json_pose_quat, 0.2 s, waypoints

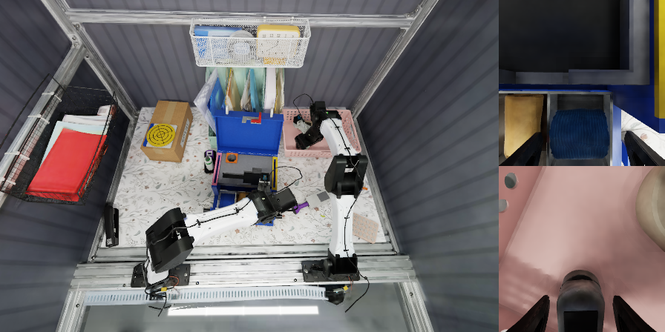R 539 -282 24, 18 11 -98, 48 -87 -1, 61. L 242 -64 74, 46 -3 -89, -8 -100 -1, 81. Camera 1 1 850, 46 -2 -89, -3 -100 1
{"right": {"position": [0.539, -0.282, 0.024], "rotation": [0.030, -0.963, -0.248, -0.102], "gripper": 0.061}, "left": {"position": [0.242, -0.064, 0.074], "rotation": [0.005, 0.971, -0.042, 0.236], "gripper": 0.081}}

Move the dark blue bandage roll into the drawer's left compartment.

{"left": {"position": [0.244, -0.060, 0.068], "rotation": [0.003, 0.972, -0.041, 0.232]}}
